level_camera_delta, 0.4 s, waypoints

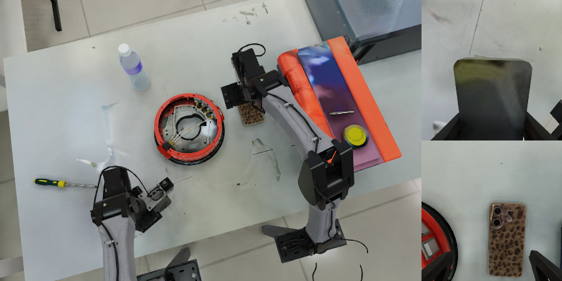R 97 854 378, -11 93 36, 95 0 30, 91. L -184 880 21, 13 99 6, 65 -4 -76, 64. Camera 949, 0 97 25, 100 0 0

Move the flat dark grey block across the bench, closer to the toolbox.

R520426484505505501501 L540490505504480503460
